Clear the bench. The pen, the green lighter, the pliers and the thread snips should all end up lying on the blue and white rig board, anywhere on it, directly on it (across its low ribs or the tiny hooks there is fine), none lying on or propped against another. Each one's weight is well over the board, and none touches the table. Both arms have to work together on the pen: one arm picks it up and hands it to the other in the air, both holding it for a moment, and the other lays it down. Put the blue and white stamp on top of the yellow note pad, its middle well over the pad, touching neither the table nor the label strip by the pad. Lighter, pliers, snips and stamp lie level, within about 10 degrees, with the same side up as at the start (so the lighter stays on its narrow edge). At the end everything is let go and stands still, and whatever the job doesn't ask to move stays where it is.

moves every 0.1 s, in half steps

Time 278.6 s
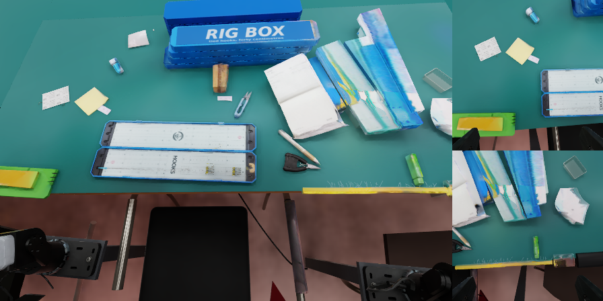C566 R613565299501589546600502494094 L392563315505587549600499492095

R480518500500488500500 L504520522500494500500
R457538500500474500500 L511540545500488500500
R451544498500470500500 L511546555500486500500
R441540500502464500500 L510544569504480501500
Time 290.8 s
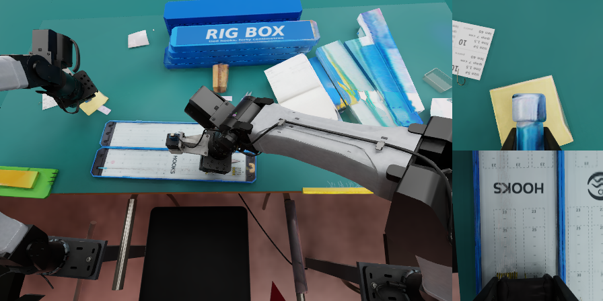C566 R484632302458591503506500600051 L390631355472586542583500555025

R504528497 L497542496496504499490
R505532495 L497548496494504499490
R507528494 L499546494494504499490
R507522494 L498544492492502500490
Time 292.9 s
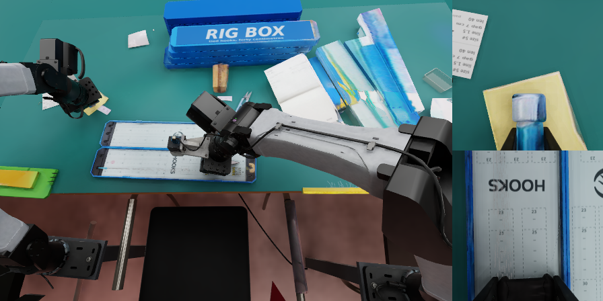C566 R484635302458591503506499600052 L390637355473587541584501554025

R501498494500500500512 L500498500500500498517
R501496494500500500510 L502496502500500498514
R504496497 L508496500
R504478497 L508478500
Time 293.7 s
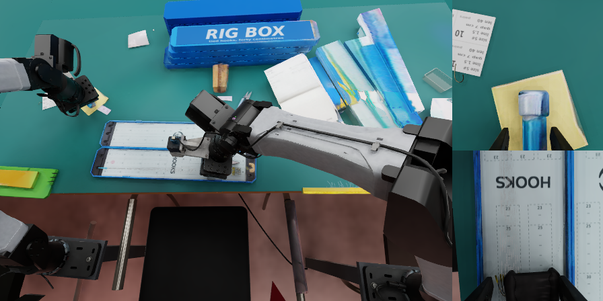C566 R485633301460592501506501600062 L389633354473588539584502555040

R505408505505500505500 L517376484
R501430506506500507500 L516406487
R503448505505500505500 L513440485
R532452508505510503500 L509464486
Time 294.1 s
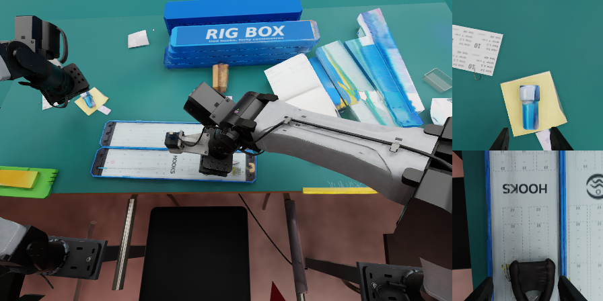C566 R485628301459591502506501600062 L390623353473587541584500554040

R561452510505520505500 L508468490
R575456507505524505500 L509466496
R579462517506530507494 L508464500
R575468526507532507494 L503468504506498501500
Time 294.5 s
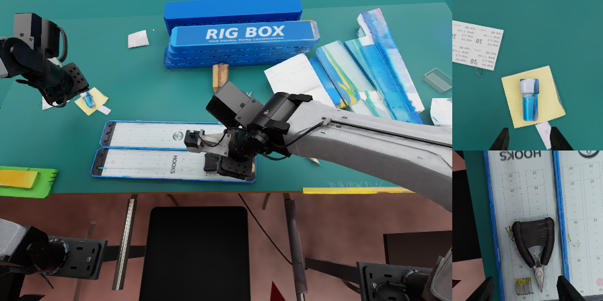C566 R498625298462592505516501599059 L391620352474588540584501554040

R571474520506532507500 L499480504
R571474520506532507493 L496496501
R573472520507534507493 L498506498
R571472520507532507500 L498506500
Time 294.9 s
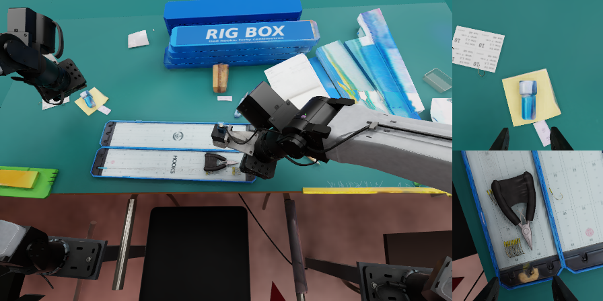C566 R510625299463592510530502595051 L391618352473587541584500555040

R573474520507532507493 L498506500
R578476521507532507493 L498506500
R575480518506532507500 L500506500
R577480517505532505493 L500506500
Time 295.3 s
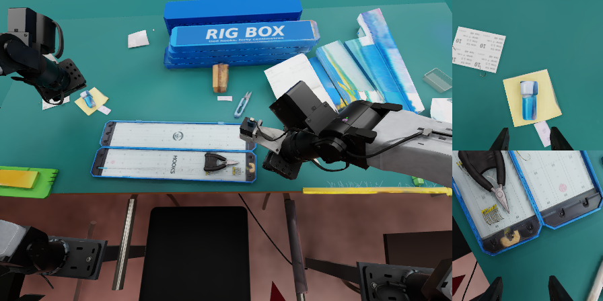C566 R526623300465592517546501589043 L391618352473587541584500555040

R577480517507532505494 L500506500
R575482516507530505500 L500506500
R578482515505530505500 L500506500
R575482516505530503500 L500506500
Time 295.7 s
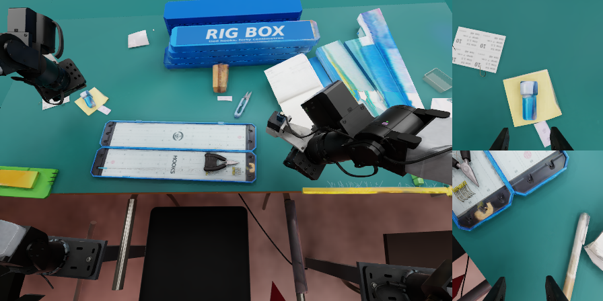C566 R539622300468592523559501581039 L391618352473587541583500555040

R570484514505528503500 L500506500
R551486510505520503500 L500504500
R543494510505518503500 L500504500
R537498511504516501500 L500504500
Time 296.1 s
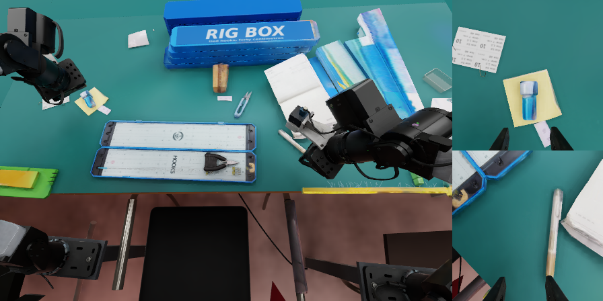C566 R547622301470592526567501574039 L391618352473587541584500555040

R535500511504516501500 L500504500
R529496514505514503500 L500506500
R523494514507512503500 L500504500
R521492514507510503500 L500506498
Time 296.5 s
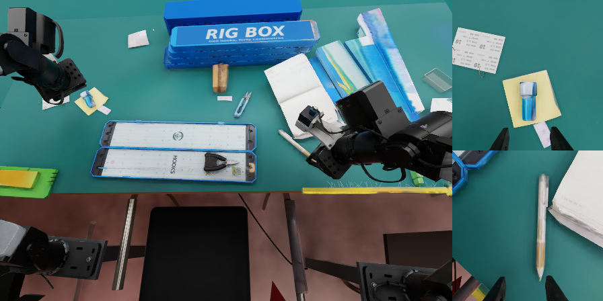C566 R552624301473592527572501570039 L391618352473587541584500555040

R519494513507510503500 L500504498
R519492513507510503500
R519494513505510503500
R515492511505508503500
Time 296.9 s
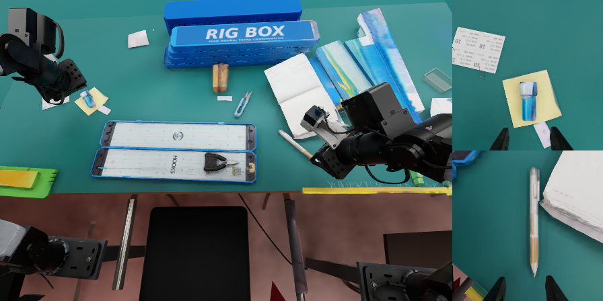C566 R555624302474592528574501567039 L391618352473587541584500555040

R509490513507506503500
R504490509507504503500
R502488510507502503500
R502488510505502503500
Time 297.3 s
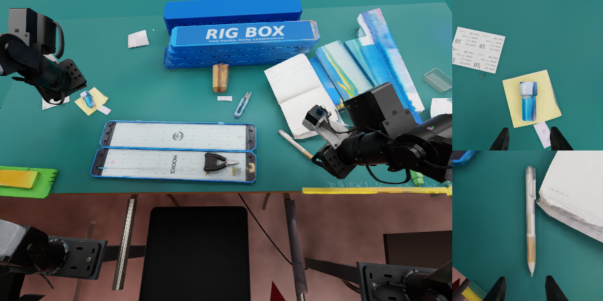C566 R556625302474592529575501566039 L391619352473587541584500555040

R502488510505502503500
R502490508
R499492506
R498496502
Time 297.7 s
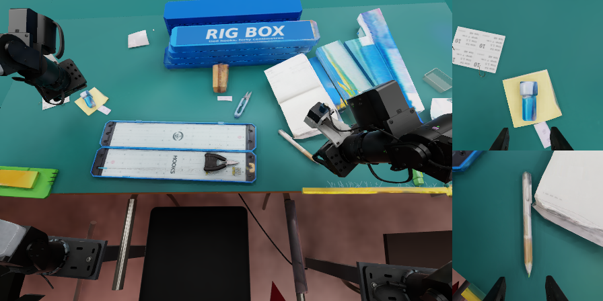C566 R556623303473591531575500566039 L391619352473587541584500555040

hold
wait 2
R494524509
R487542517500498500500
R487548517
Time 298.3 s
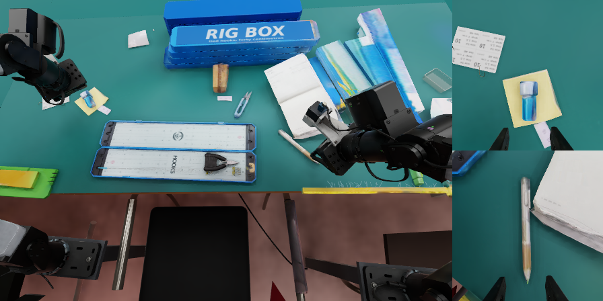C566 R555625304472591532575500566039 L391619352473587541584500555040

R487554515
R487544515500496498500
R487540517
R490538512
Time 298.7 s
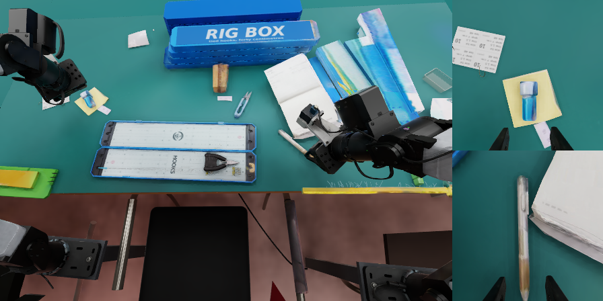C566 R554631307472591532575500566039 L391619352473587541584500555040

R492536510
R493530506
R495530503
R494530501
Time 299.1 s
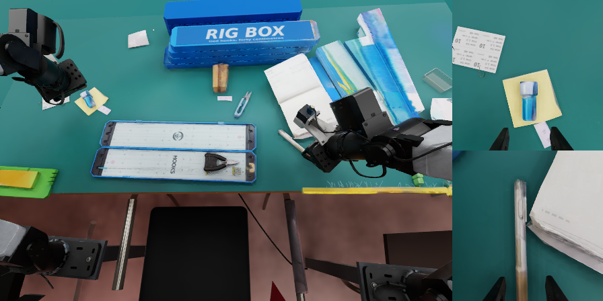C566 R553633309472590533576500566039 L391619352473587541584500555040

R494532501
R496532499495496497500
R495528497
R497522495
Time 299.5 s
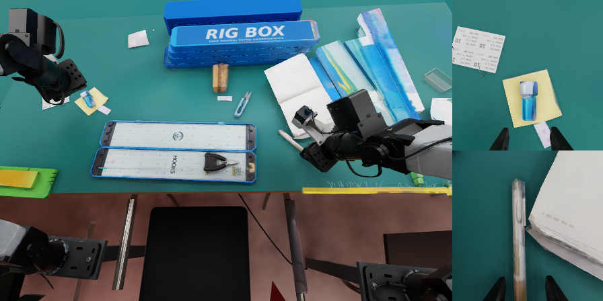C566 R552635310472590533576500566039 L391619352473587541584500555040

R497518495
R497516495
R498516492
R498516492
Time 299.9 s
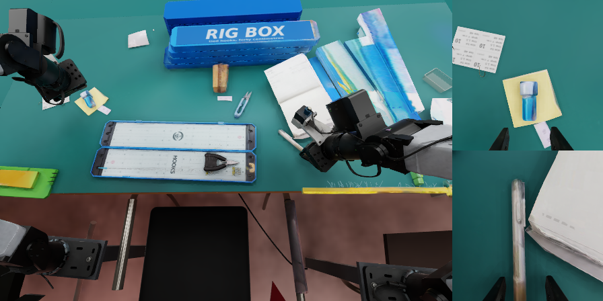C566 R552636310472591532576500566039 L391619352473587541584500555040

R498514492
R497510495
R497506496
R497504496
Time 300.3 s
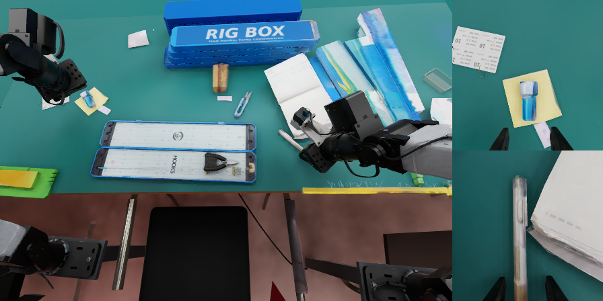C566 R552637310472591532575500566039 L391619352473587541583500555040

R499504496
R501504496
R501504496
R501504496
R501504496
R501504496
R501504496
R496502493498500500462 L527496491500506492500
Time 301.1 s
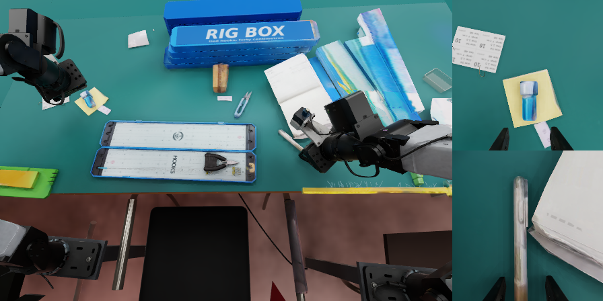C566 R552637309472591531574500567028 L391619352473587541584500555040

R494498491498500500462 L553492481501512484500
R499498494500502498483 L576486472501518475500
R505496497500504498491 L590470472504520471500
R506496499502504498491 L591456476508518468500
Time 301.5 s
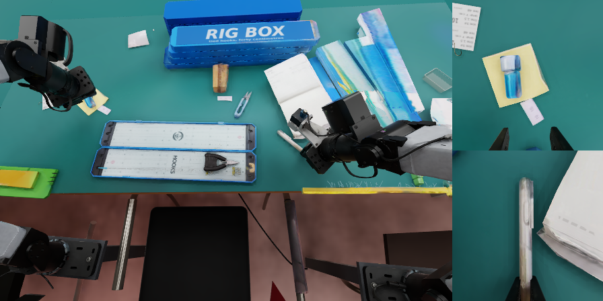C566 R550637309471591531573501568010 L399621348482591539587496549040

R506496499500504498491 L591454476507518466500
R496488491 L590462472505518466500
R488480482 L591466467503520465500
R487452476 L586466470502518467500
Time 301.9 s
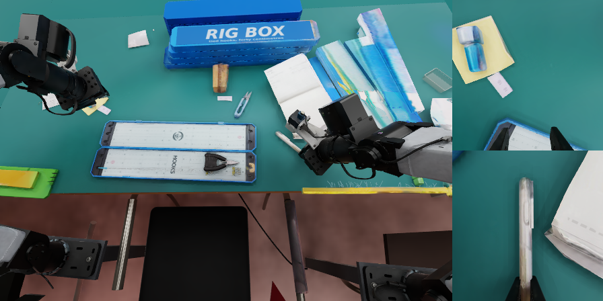C566 R549637307471591530573500569010 L414618343502592540590481539040

R495424475 L578466474502518469500
R502402481502508500491 L567466480503514473500
R478406500500520510491 L573466475503516473500
R451424510494530520491 L582464471502518469500
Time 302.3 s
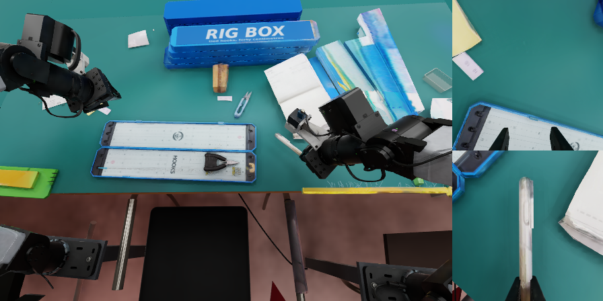C566 R546628303471592527573503568010 L424616340515591538590472532040

R435444511485538527491 L589460468502522467500
R429456510480542533491 L593458467499524465500
R425460511478546535491 L591458467499524465500
R419456512481546538491 L593458467499524465500
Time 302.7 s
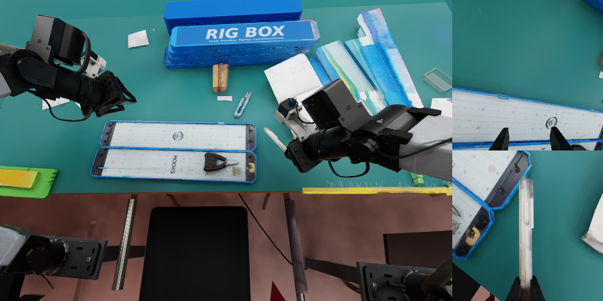C566 R537625303466591524581516556010 L435615335529590533589462524040

R415450513484546542491 L593456467499524465500
R412446518486546544491 L595454467499524464500
R409442524491548545491 L596452468499526464500
R406440529493548548491 L596450472499526464500
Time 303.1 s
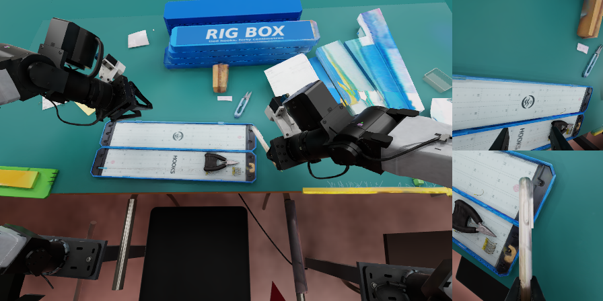C566 R524622301456587522587535535010 L448613328546586522585450515040

R404438532496548550491 L597448476501526463500
R403436536496548552491 L600448480500526461500
R402432538498546551491 L601448484500528461500
R402428538500546553491 L603450483498528462500
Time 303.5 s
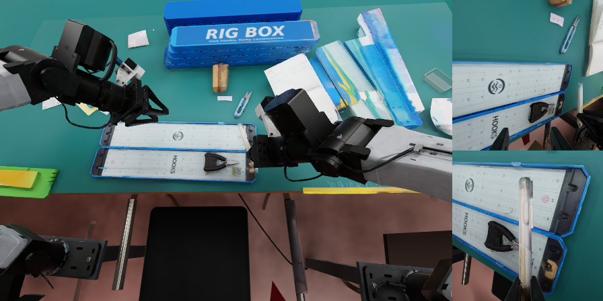C566 R512621301446580525584551516010 L461610323560579512579439508040

R406424541504546552491 L599452484499528464500
R417426541508544547491 L589452486499526465500
R431428544509540543491 L578452490500522469500
R452434544511532535491 L555456499503514475500
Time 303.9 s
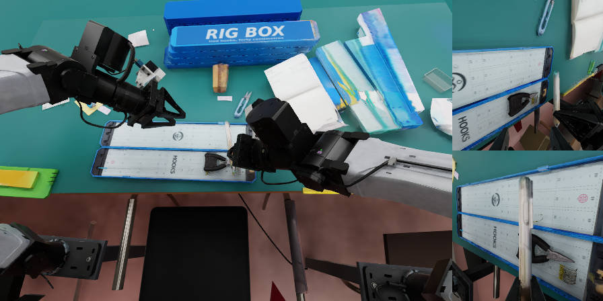C566 R501619301439572532577564503010 L471609319569573502573431502040

R460434545513528532491 L549458500503512477500
R463436540512526528491 L545460501504512479500
R462440536513522526491 L545462501502512479500
R464442534513520524491 L545462501504512481500
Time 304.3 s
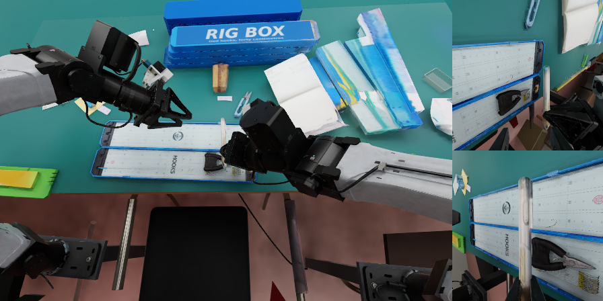C566 R498617302437568537572569497010 L475608318572569497569428501040

R468440535513520524491 L541462502504510481500
R468438535513520526491 L539462502505510483500
R468438535513518526491 L540462504505510483500
R470438535513518524491 L538464505505510483500
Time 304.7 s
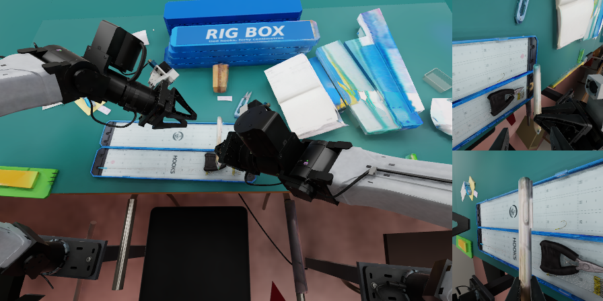C566 R495617302436565540569572495010 L478607317574567495567426500040

R478442533512516520491 L531466504505508485500
R482442532512514518491 L526468505505506485500
R486442529512512518491 L522466508505504487500
R486444529511510516491 L520468510505504487500
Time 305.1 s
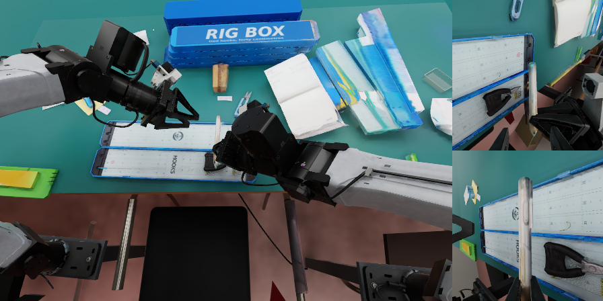C566 R494616303435564542568573493010 L479607316575566493566425499040

R487446529511510516491 L520470508506504489500
R487446527511508514491 L520470508506504489500
R489452525511508512491 L518472509506504491500
R493464518508506511491 L513482505505502493500
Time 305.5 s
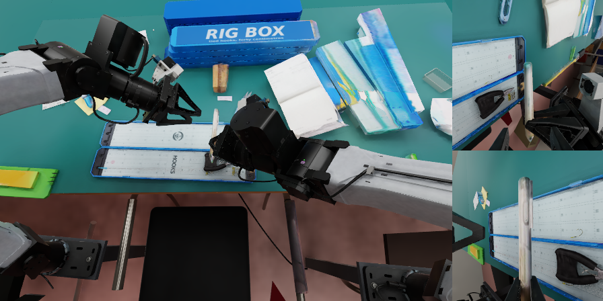C566 R492612305434560546564576493010 L481604317577564493564423497040

R500478510505504505491 L506492501
R503486504
R504492501
R504492499 L498504498
